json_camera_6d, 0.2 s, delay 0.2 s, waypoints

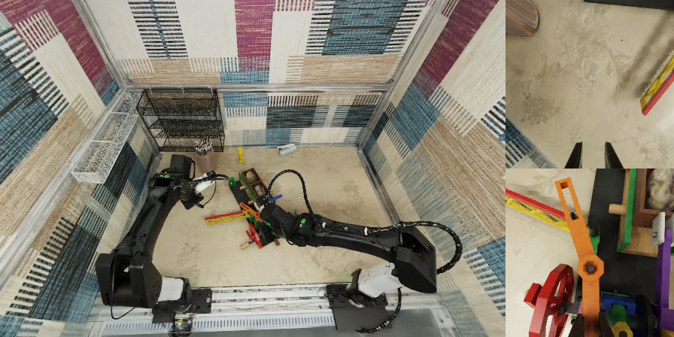R 46 209 806, -37 12 92, 81 -45 38, 12. L -223 106 814, 3 27 96, 60 77 -23, 18. Camera 889, 0 -63 -78
{"right": {"position": [0.046, 0.209, 0.806], "rotation": [-0.457, -0.887, -0.074, 0.807, -0.448, 0.385], "gripper": 0.012}, "left": {"position": [-0.223, 0.106, 0.814], "rotation": [0.801, -0.584, 0.136, 0.598, 0.766, -0.235], "gripper": 0.018}}

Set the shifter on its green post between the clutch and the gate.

{"right": {"position": [0.045, 0.215, 0.814], "rotation": [-0.455, -0.887, -0.076, 0.810, -0.448, 0.378], "gripper": 0.000}, "left": {"position": [-0.223, 0.106, 0.814], "rotation": [0.801, -0.585, 0.129, 0.597, 0.765, -0.242], "gripper": 0.018}}
